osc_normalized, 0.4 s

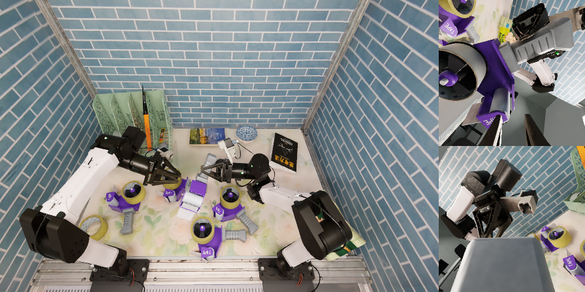R 263 -6 286, -1 99 11, 73 8 -68, 32. L 214 83 311, -20 -92 -34, 30 -39 87, 26. Camera -124 -48 880, 64 -1 -77, -1 -100 1

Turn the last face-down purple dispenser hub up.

[0.000, 0.000, 0.000, 0.000, 0.000, 0.000, 1.00, -0.056, -0.148, -0.043, 0.006, -0.045, 0.004, 0.43]
